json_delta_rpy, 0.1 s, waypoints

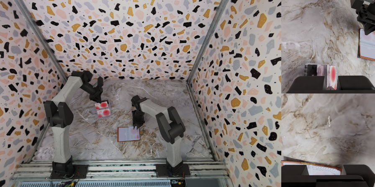R 258 -81 27, -4 26 -97, 6 -96 -26, 20. L 411 176 128, -4 -61 -79, -94 -25 24, 0. Camera -123 -90 870, 64 -3 -77, -2 -100 2

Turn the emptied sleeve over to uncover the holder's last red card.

{"right": {"position": {"x": -0.2, "y": -1.7, "z": -4.6}, "rotation": {"roll": 0.0, "pitch": -0.7, "yaw": 2.0}, "grip": 0.29}, "left": {"position": {"x": -7.4, "y": 1.4, "z": -7.2}, "rotation": {"roll": -0.2, "pitch": 2.1, "yaw": -0.2}}}
